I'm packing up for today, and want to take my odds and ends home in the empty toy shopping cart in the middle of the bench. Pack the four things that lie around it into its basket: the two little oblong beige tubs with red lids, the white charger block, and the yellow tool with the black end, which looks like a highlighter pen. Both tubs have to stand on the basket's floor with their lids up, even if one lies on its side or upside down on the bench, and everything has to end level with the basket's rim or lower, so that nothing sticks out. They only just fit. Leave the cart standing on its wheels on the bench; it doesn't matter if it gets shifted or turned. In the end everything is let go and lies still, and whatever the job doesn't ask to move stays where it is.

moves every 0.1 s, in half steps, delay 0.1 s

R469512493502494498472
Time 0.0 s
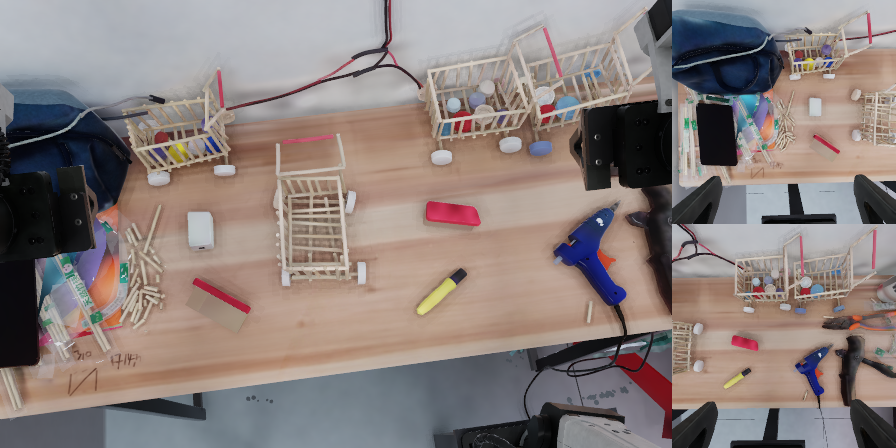C571 R569626317495588547599499513094 L433628300497589545599498512094

R437524486504486496472
R402538475506476497485
R390534469513474495500
R388532471516472498500
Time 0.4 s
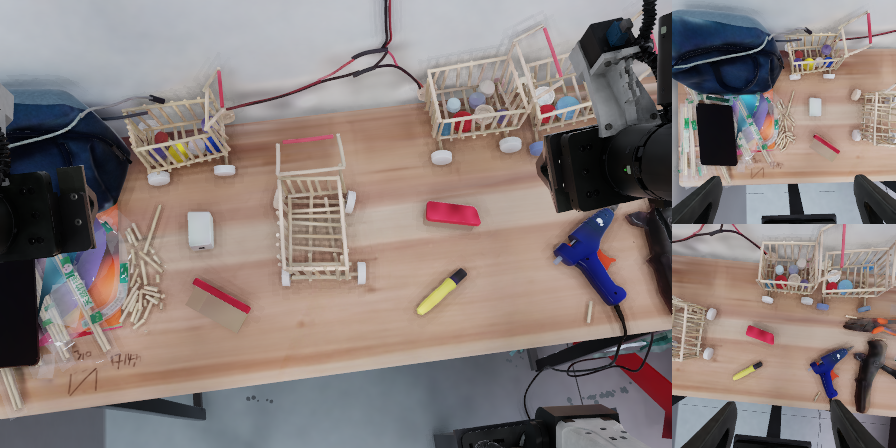C571 R554634312488590543596498529066 L433628300497589545599498512094

R388534475516472500500
R389536479516472504500
R385536481516472504500
R383534481516472506500
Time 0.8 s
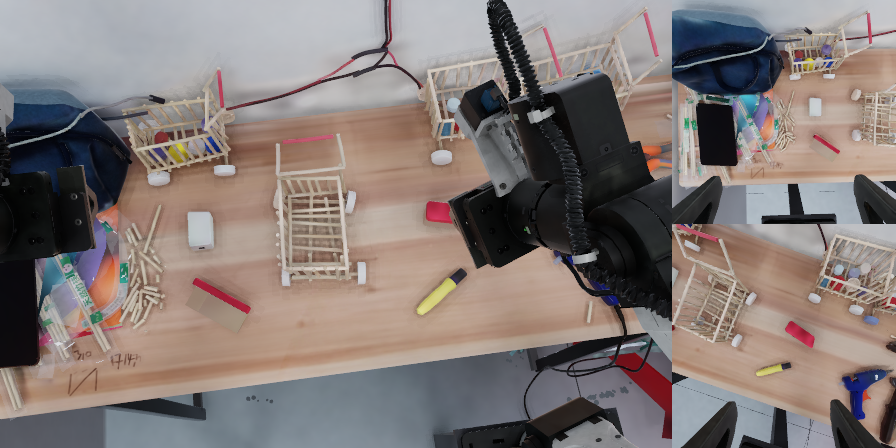C571 R534643305480589540586497551066 L433628300497589545599498512094

R379532482517470508500
R379532482517472508500
R375536484517472508500
R371542486518472506500
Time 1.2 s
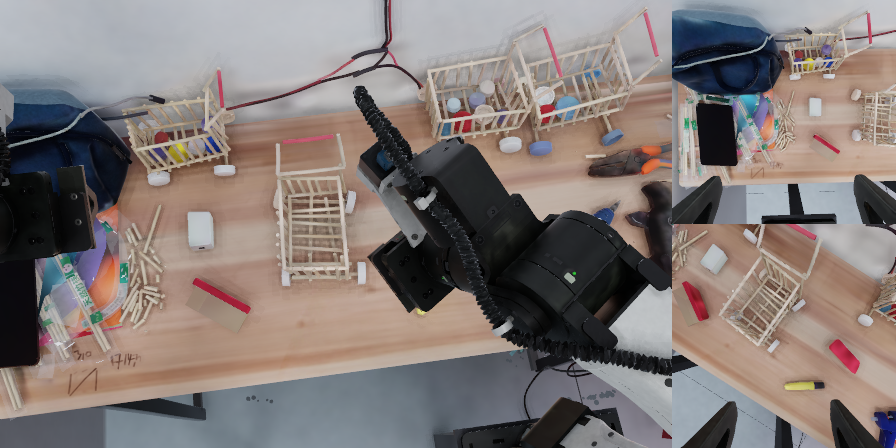C571 R514650298469587538572496569066 L433628300497589545599498512094

R369546487518474506500
R368548489517476508500
R368548489519476510500
R371556488517478512500
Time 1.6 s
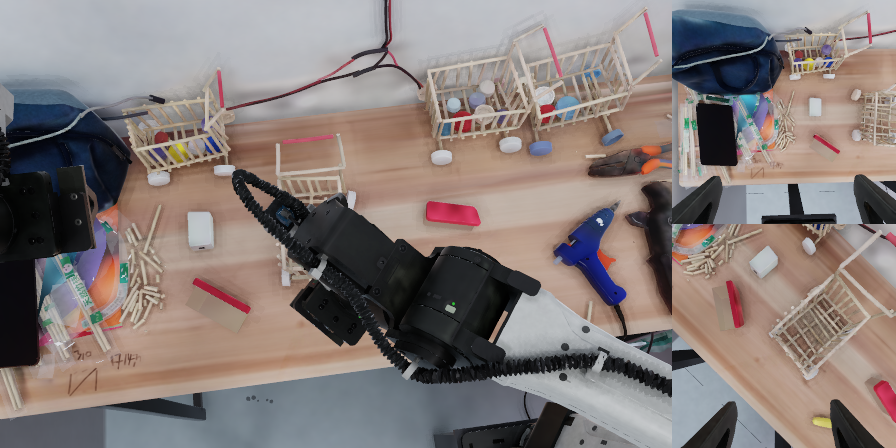C571 R494661292463586535558492581066 L433628300497589545599498512094

R373562486515478513500
R383576489511482513500
R390586491507486513500
R418596498501492508500
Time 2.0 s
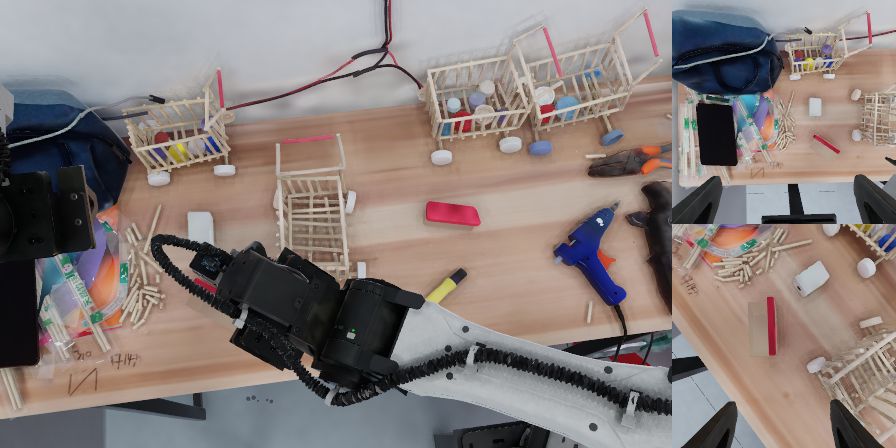C571 R477675287458585531547491588066 L433628300497589545599498512094

R439598504497496506500
R463562507497500506500
R474526503499500508500
R480498502501500510500
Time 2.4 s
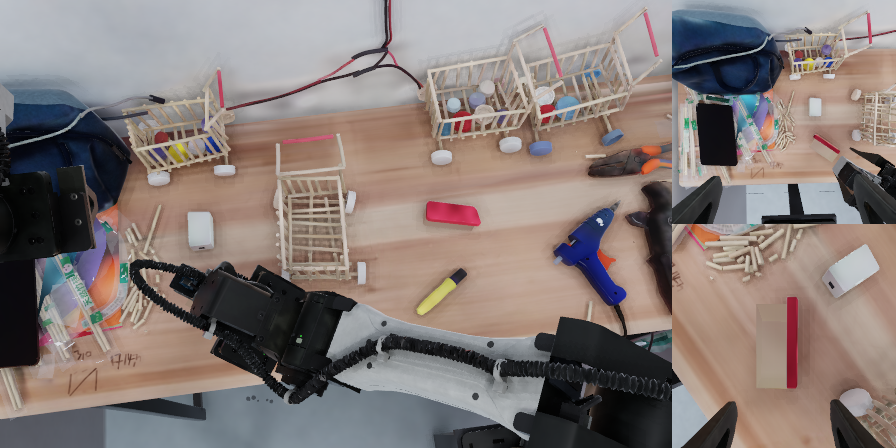C571 R471688288459586529546492589066 L433628300497589545599498512094

R484494502501500510500
R490498501499500506500
R494500499
R496502498
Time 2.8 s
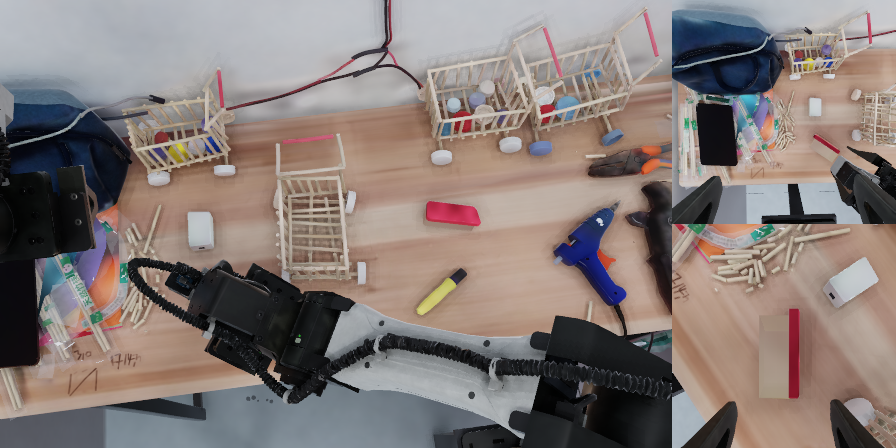C571 R469687288456585530546493589066 L433628300497589545599498512094

hold
hold
hold
hold
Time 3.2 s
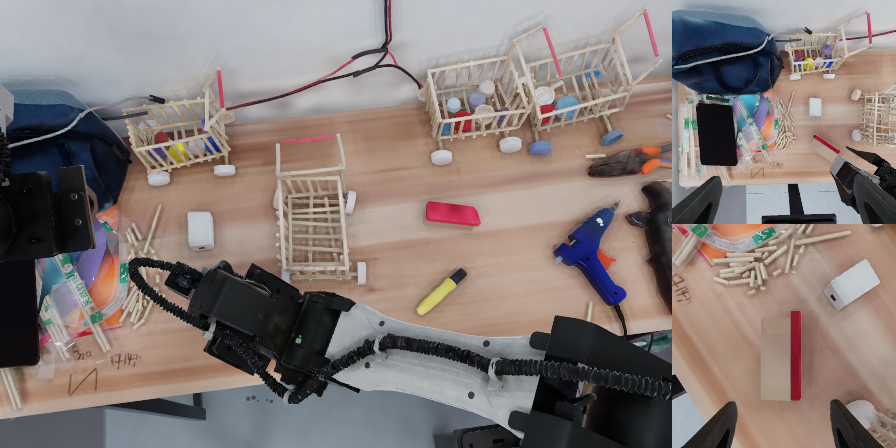C571 R469687288455585529546494589066 L433628300497589545599498512094

R494526499499500494500
R488552499495500487500
R486566501493500485500
R480558504495502487500
R473524509498502496500
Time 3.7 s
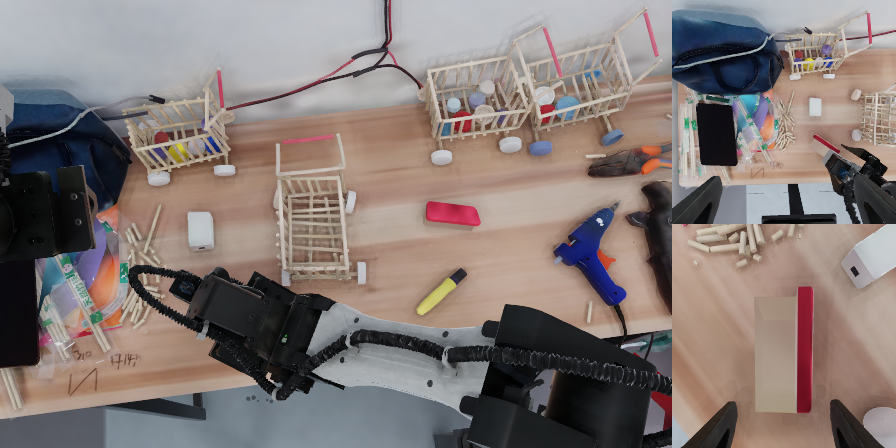C571 R470700287465590526546493589066 L433628300497589545599498512094

R469506511502500500500
R475496510502500502495
R485496507502500500495
R487494505502500500490
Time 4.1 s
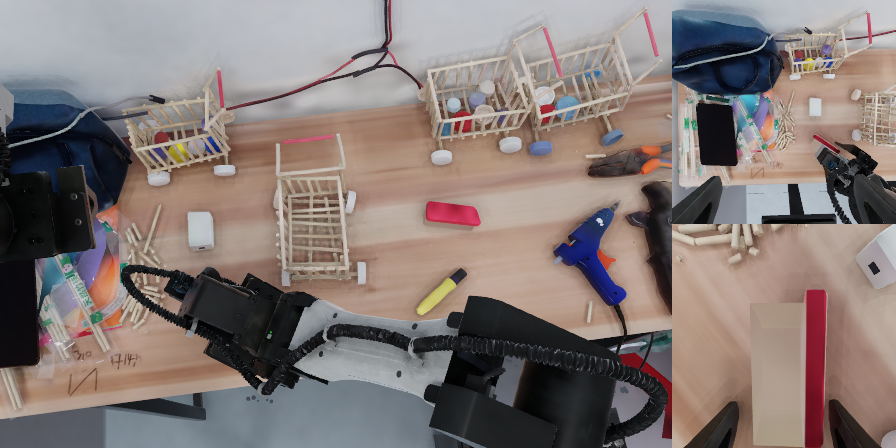C571 R468701288464590525546493589062 L433628300497589545599498512094

R489494505502500500490
R489494505502500500490
R489494505502500500490
R491494505502500500490
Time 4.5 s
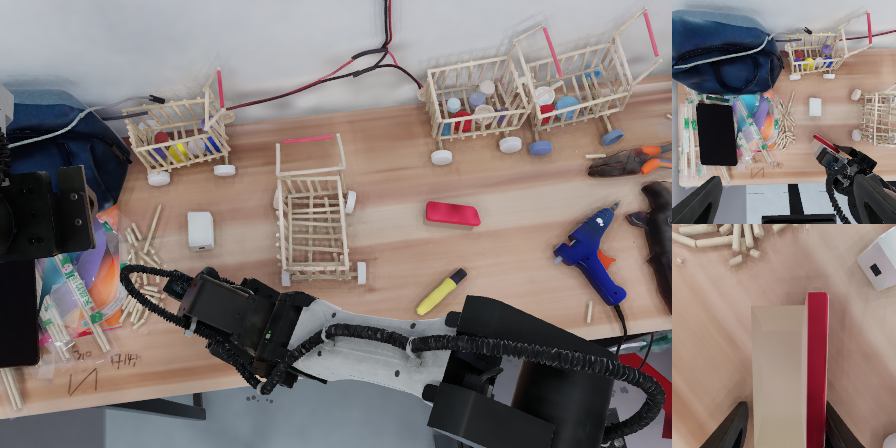C571 R467701288464590525546493589046 L433628300497589545599498512094

R496494504502500498490
R500496502502500498490
R504500500500500498490
R506502501500500496495
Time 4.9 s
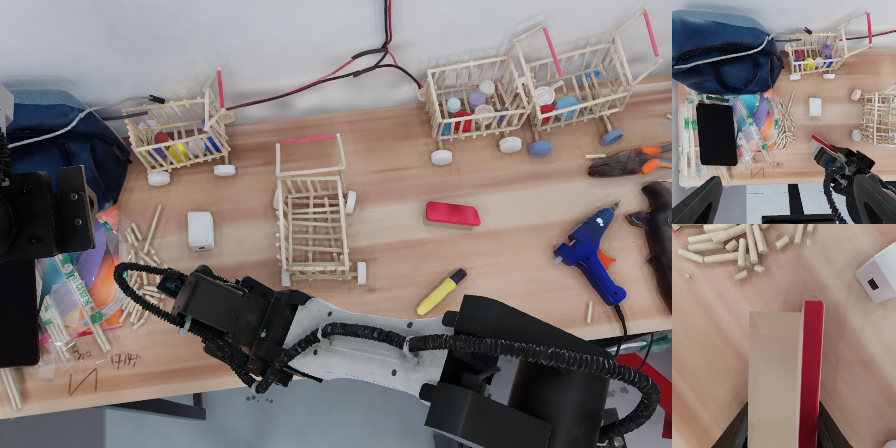C571 R466700288463589526546493589040 L433628300497589545599498512094

R506502501500500496495
R506502503500500498495
R502500502502500500505
hold
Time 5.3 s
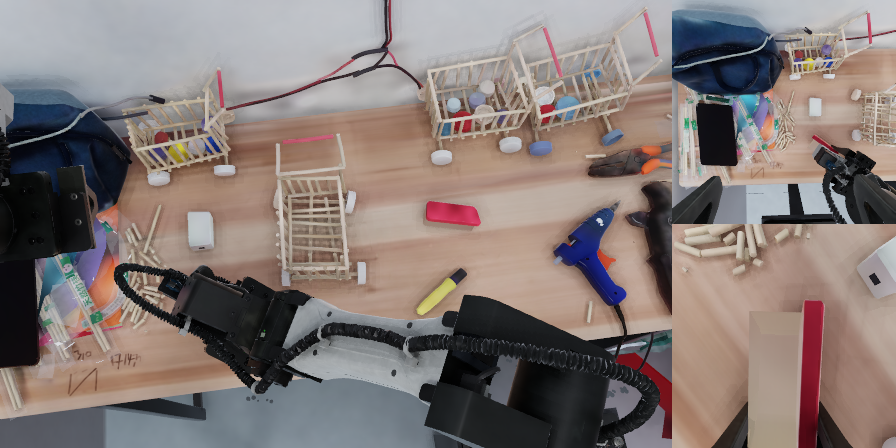C571 R466700288464590526546493589040 L433628300497589545599498512094

hold
hold
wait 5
R496468502507496509500
R492436503514494519500
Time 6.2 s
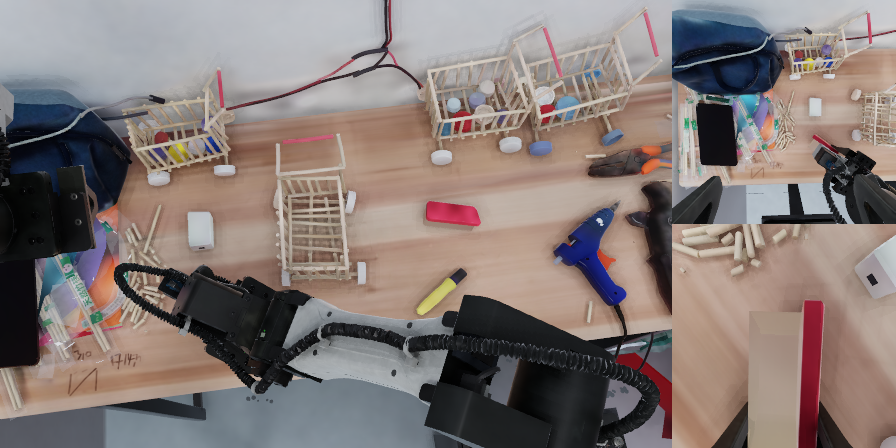C571 R466700289464590526546492588040 L433628300497589545599498512094

R500412502536476528500 L534500499506512499495
R500388500555460537500 L566500498512522497495
R505382507569442539500 L605496494520534496490
R507384515575432535500 L626482490529540495490
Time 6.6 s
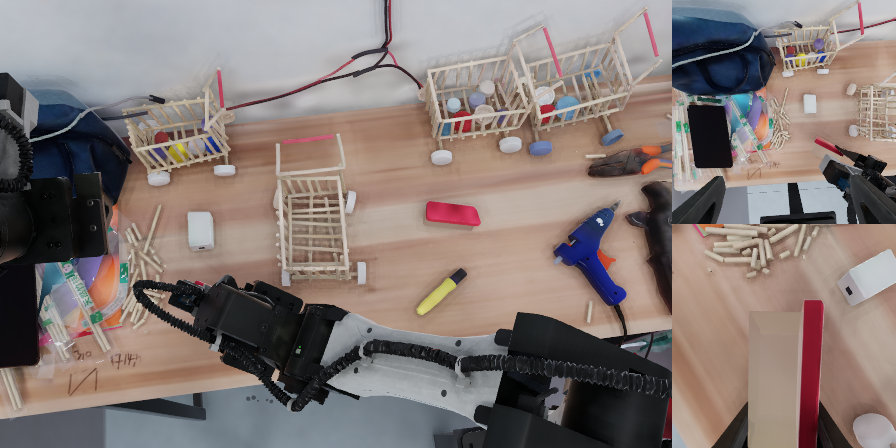C571 R471692287451580534533481592040 L441631300501589545600498502086

R509384529579426532500 L634476489533540491490
R511380537580422530500 L633478493533540489490
R508374541582420528500 L631484496533538489490
R507372533584416528500 L631484498533536489490
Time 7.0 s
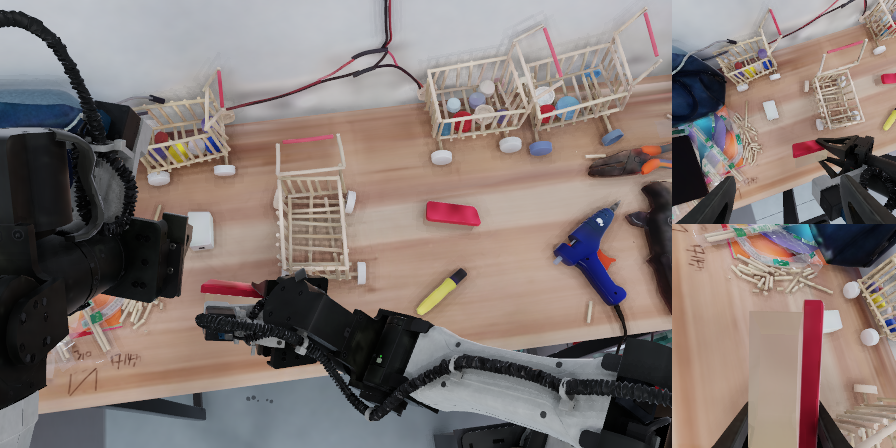C571 R477680293432562540507451587040 L463631296517583553596497474071

R506370525586416528500 L617484497531532491490
R510372519588416528500 L605482496529528493490
R515368511589418531500 L558480506523512494493
R520366506591420533500 L523478510519500494500
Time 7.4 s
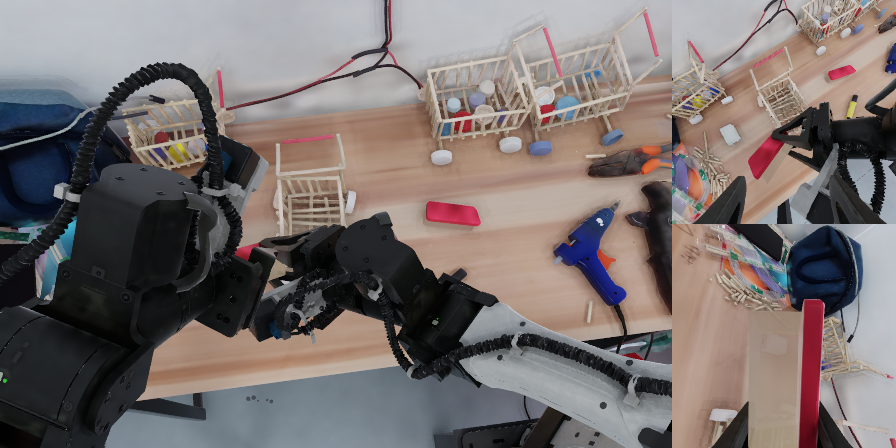C571 R481666303415541534487423562040 L483632292533577554587497451057

R524366500593422535500 L498476516515492495500
R528364497595424535500 L495478512513492495500
R526368502587432532500 L493480507510494497500
R523376510582442528500 L493480507510494497500
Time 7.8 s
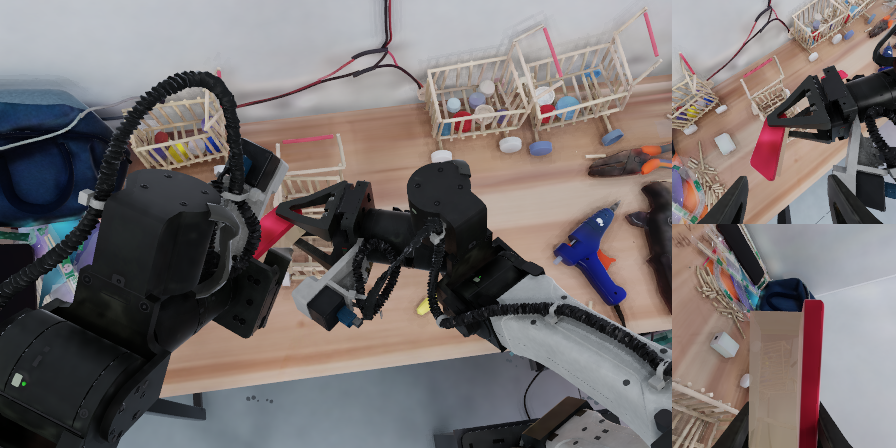C571 R487651309404520520486404524040 L483631294533576557588497453057

R512412499558456520500 L495484506508494497500
R506448484535468513500 L496488504506496499500
R498472476519476508500 L498496502
R498478482512482505500
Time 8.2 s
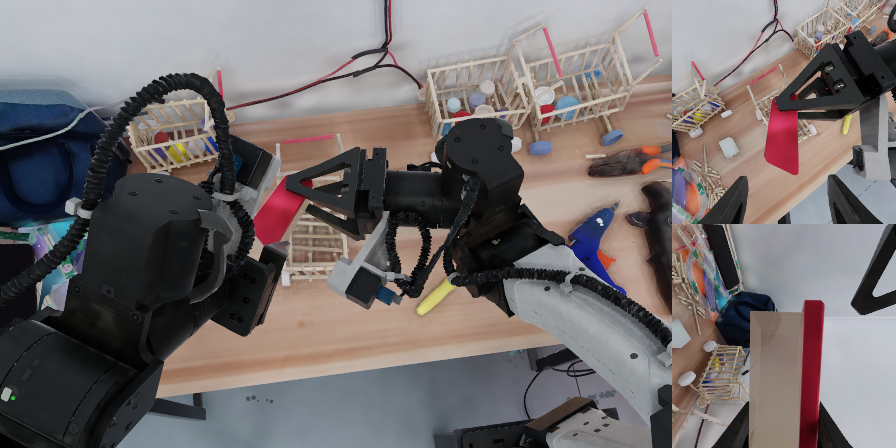C571 R489642310401509509491400501040 L483629294532573560589498455057

R499482488508488505500
R501482492506490505500
R500484496504494504500
R500486500
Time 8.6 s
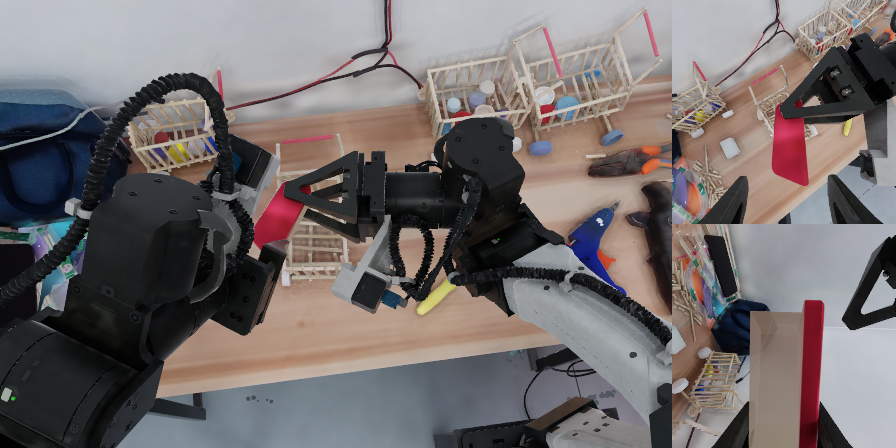C571 R488641308400508505492400498040 L483629295532573561589498455057

R502492502
hold
hold
hold
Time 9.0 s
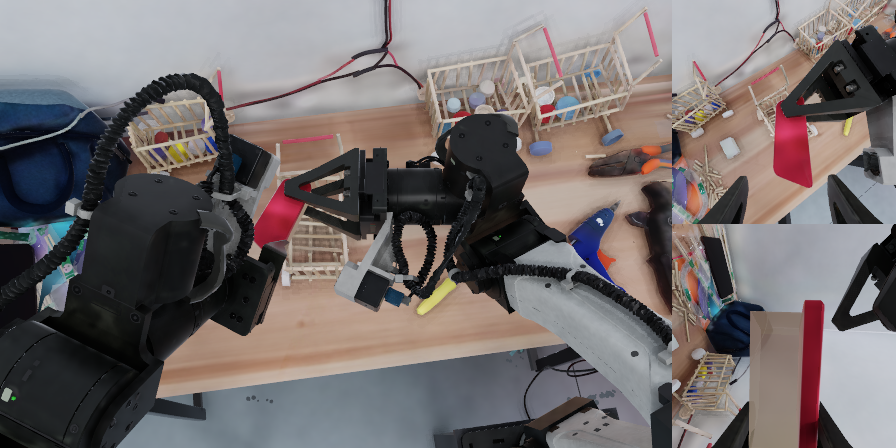C571 R489640308400507504493400497040 L483629294532573561589498455057

hold
L509516507492500501500
L517534514486500503500
L520544520482500504500
L522550524479502506500
L518540520483502506500
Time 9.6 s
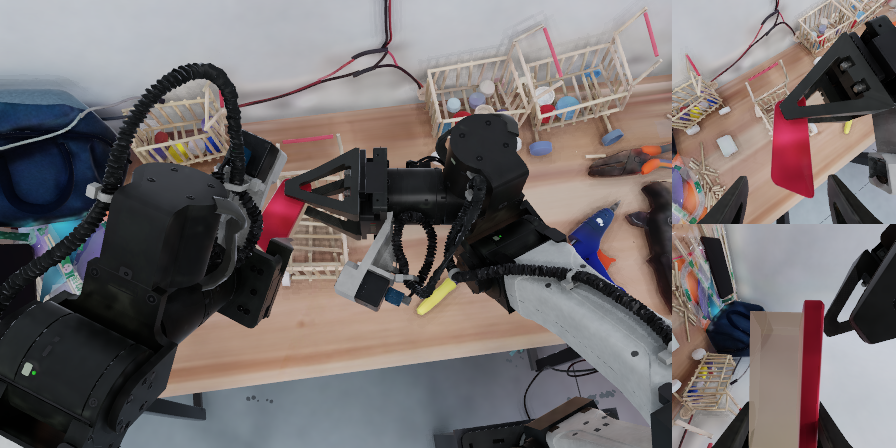C571 R489640308400507504493400497040 L484634297530577556590497456057

L515530515487502505500
L513518509492502501500
L509510507
L510506505496502500495
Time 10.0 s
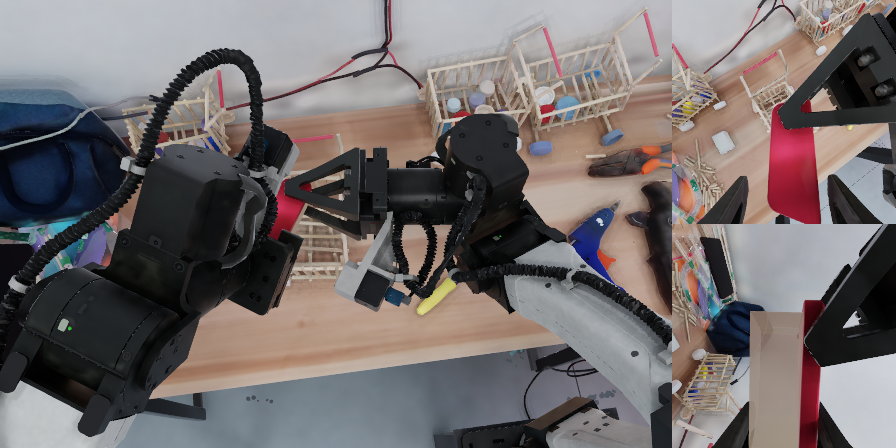C571 R489640308400507504493400498040 L485637298529580553590497456057

L510506505496502500495
L510506505496502500490
L510506505496502500490
L508504503496500500490
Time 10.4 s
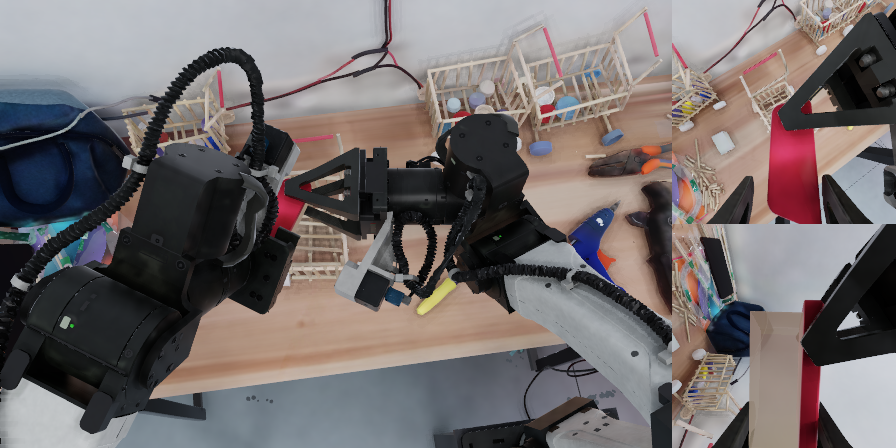C571 R489640308400507504493400498040 L485638298528581552590497456044

L506500503498500500490
L504494500500500500490
L500494500502500500490
L498494500502500500490
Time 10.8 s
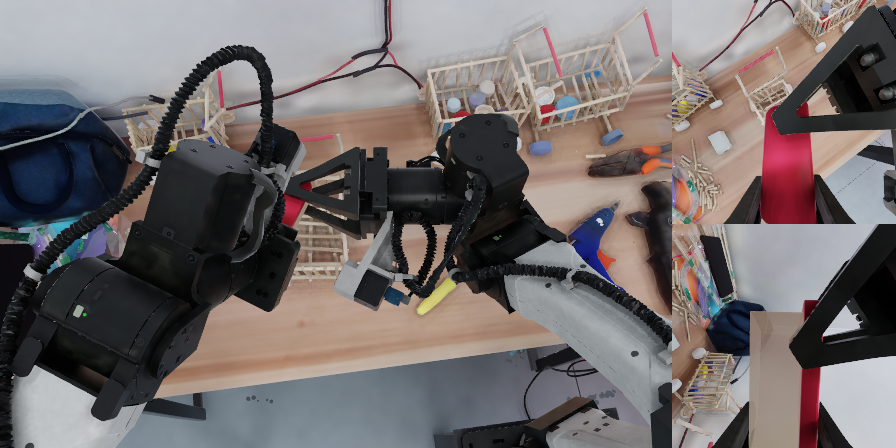C571 R489640309400507505493400498040 L486638299529581551589497455034

L500494500502500500495
L500494500500500500495
L500494500502500500495
L500494500502500498505
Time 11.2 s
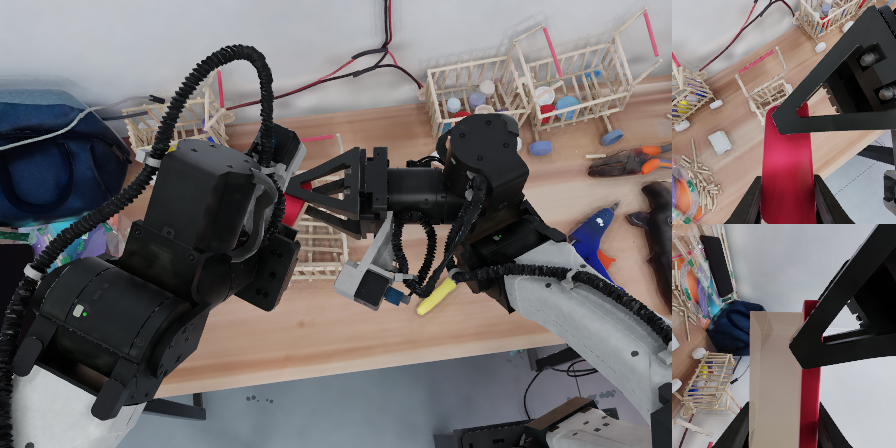C571 R489639309400507505493400498040 L486638299528581551589497455034

L500496500
L500496500
L500496500
L500496500
L500496500
L498496500
L498496500
L498496500
L500496500
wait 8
R500504498500500498516
R500504498500500498516
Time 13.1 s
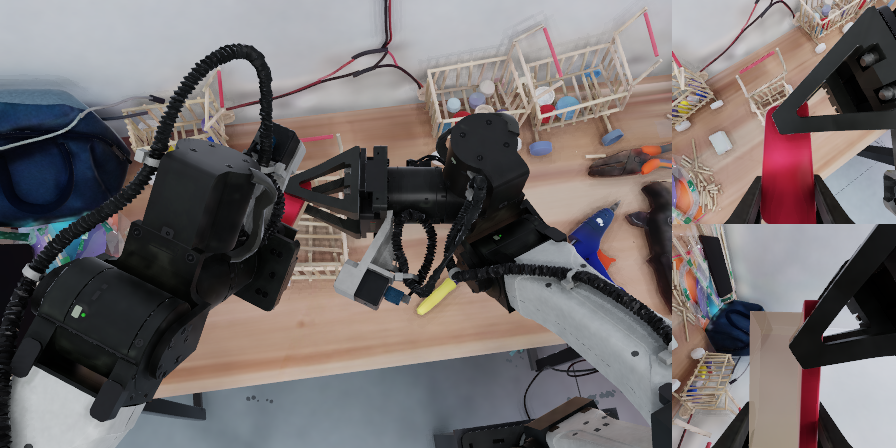C571 R489639309400506504493400497045 L486638299529581552589497455034

R500504498498500498510
L500510502
L500510502
L500510502
L502510502
L502510502
L502510502
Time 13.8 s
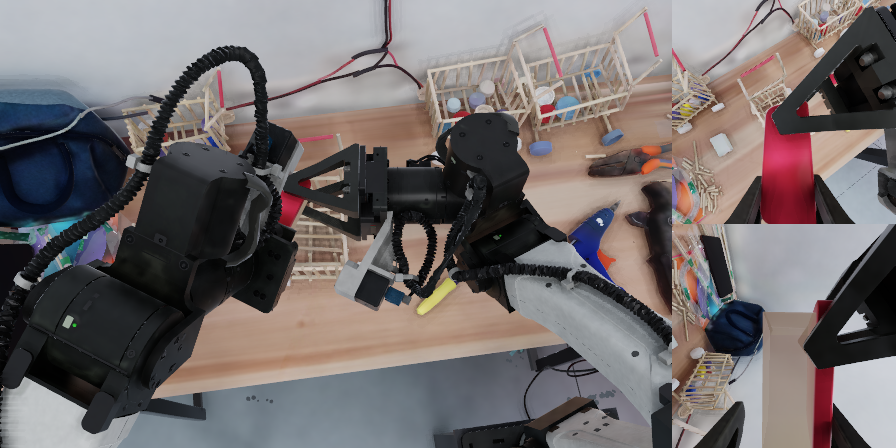C571 R489639308400507504493400497055 L486637298529580553589497455034

L500508502
R529500495498498500500 L500506502
R559502492498496500500
R589510492484502494500 L506526519500486500500
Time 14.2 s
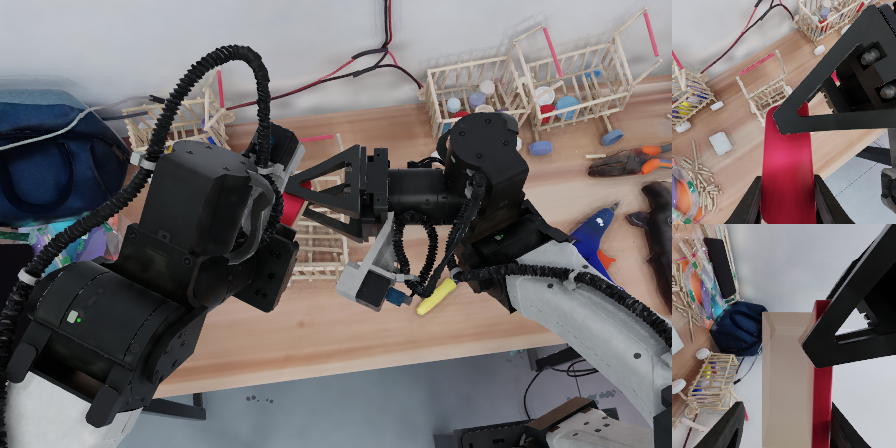C571 R492640309400508505492400499055 L486637299529580552589496455034

R604522488473508489500 L511550533500472500500
R595544489453516483500 L518584546496458500500
R587566492436524478500 L521602554496448502500
R574584499426528477500 L519606558496444502500
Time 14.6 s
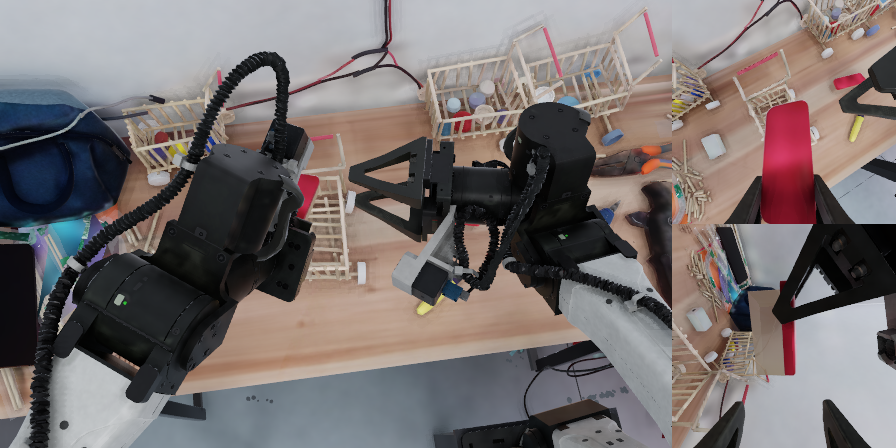C571 R508644311403518516485403518055 L490648303522582553594496467034

R569584509422534476500 L516602560500442502500
R565578518426538477500 L511594551500446502500
R564580526426542475500 L510588543500454504500
R566588528422544476500 L502556526502466504500
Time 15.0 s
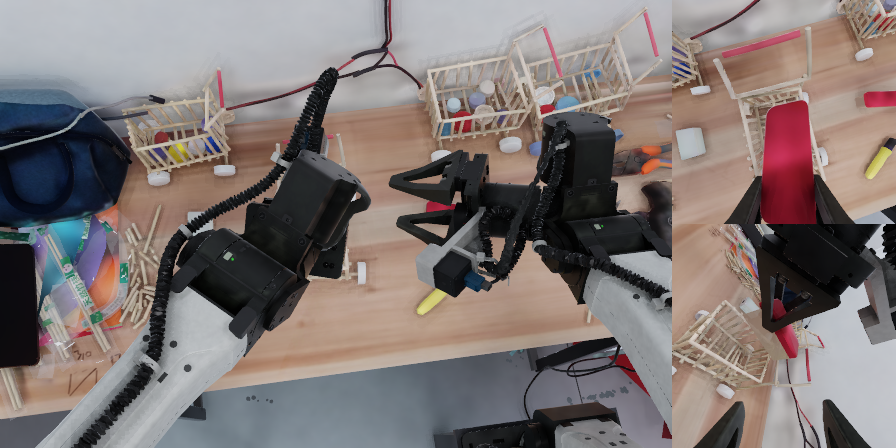C571 R519657313410538523481420556055 L494665311509584553599497489034

R568590529422546476500 L493528515504478504500
R569588531424550477500 L487506505504486504500
R570586529424550477500 L486504501501490506500
R569586531426554477500 L484508496499492506500
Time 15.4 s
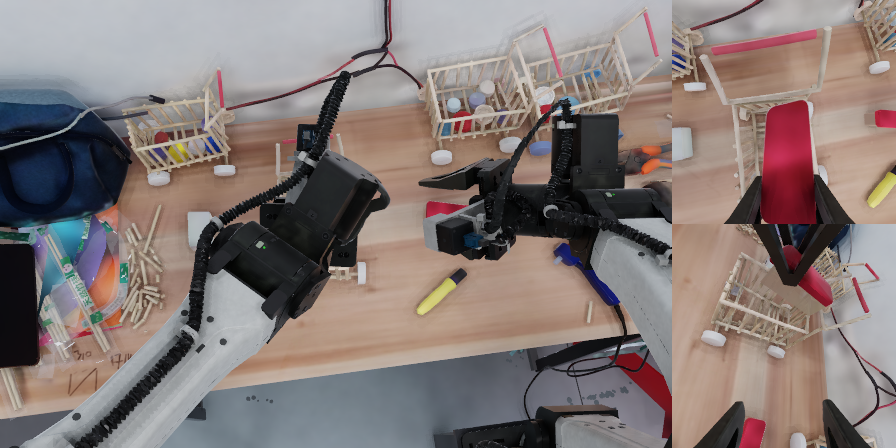C571 R530672317423559524489450586055 L495668313506583555600495496034

R569586533428556477500 L484508494499494508500
R561578532436552480500 L487508493497496508500
R555568533443548483500 L491508493497498506500
R536542526463534488500 L493510491
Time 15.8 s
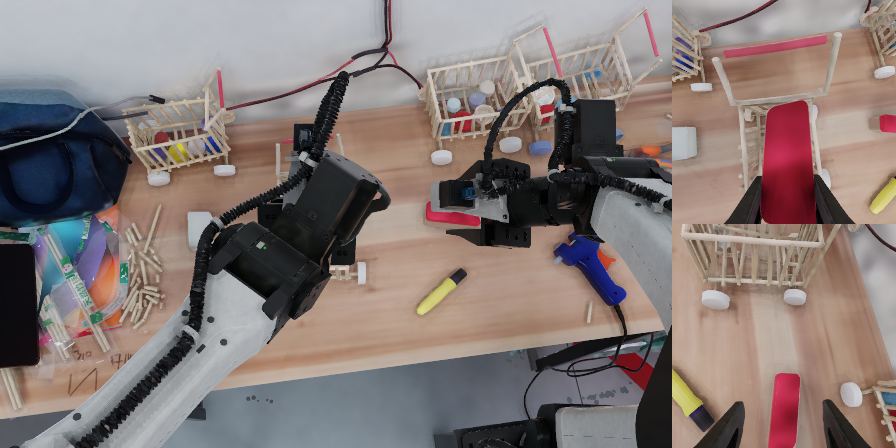C571 R540684321437576518507482598055 L494667314503582556600497498034

R521522516480522494500 L493510491
R509508509492512499500 L495508491
R503504510496508502500 L499504494
R501502510498506504500 L498502496
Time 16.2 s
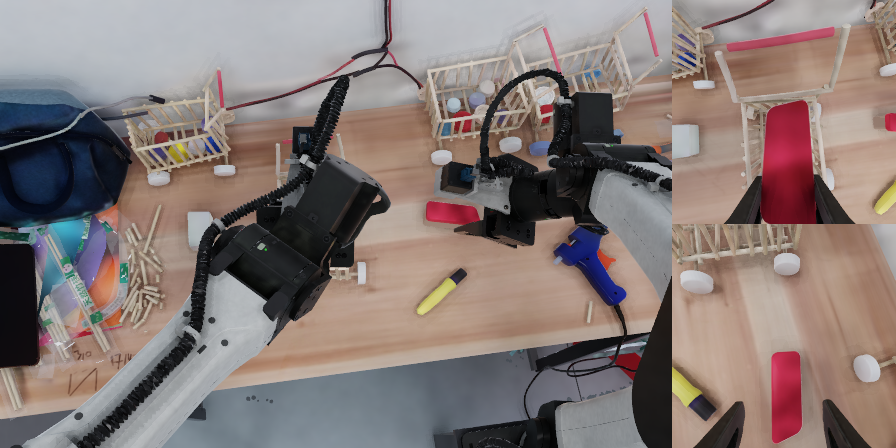C571 R542687322442580517514490598055 L493668313502583556600498499034

R501500512498504504500
R501500510
R499500510
R498500504
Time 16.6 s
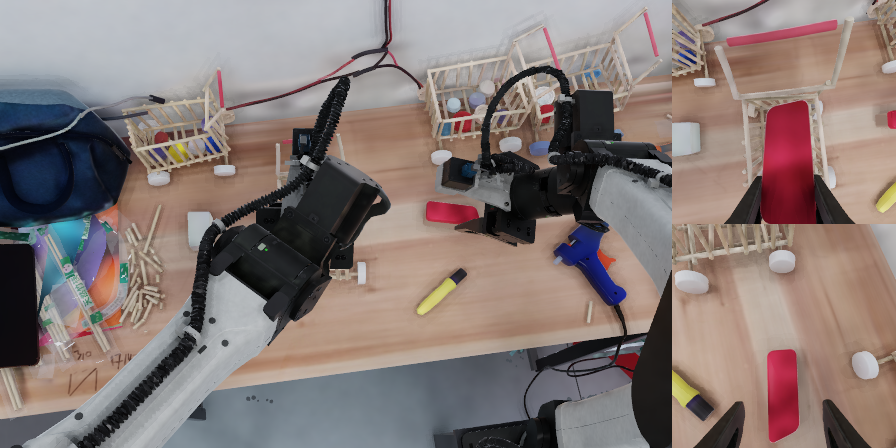C571 R543687323442580517516491598055 L493669312502584555600499499034

R496498504
R496496504
R496496504
R498496504
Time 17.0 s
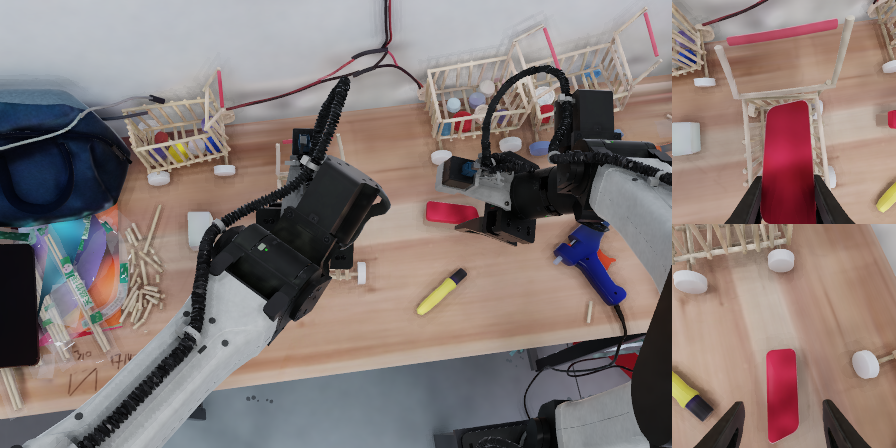C571 R543687323442579517516491598055 L493669312502584555600499499034

R498498502
hold
hold
hold
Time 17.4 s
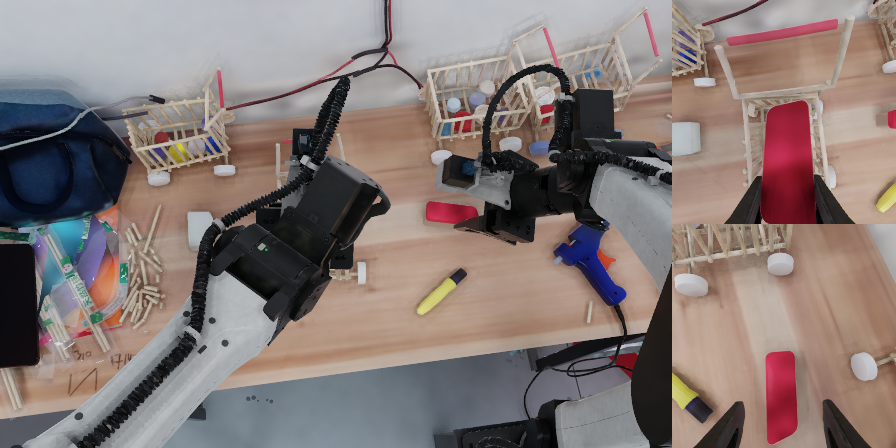C571 R542687323441579517516492598055 L493669312502584555600499499034

L506502505500498498500
L509504507501496494500
L513506509503494492500
L515510509503496492500
L517514510503498494500
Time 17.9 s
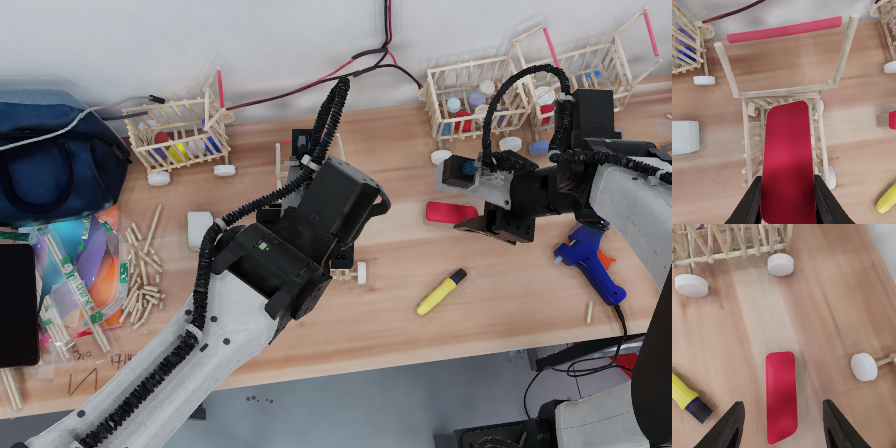C571 R542687323441579517516492598055 L493669312501584555600498500034

L517514510503498494500
L515518507503500494500
L515520507505500494500
L515518507505500494500
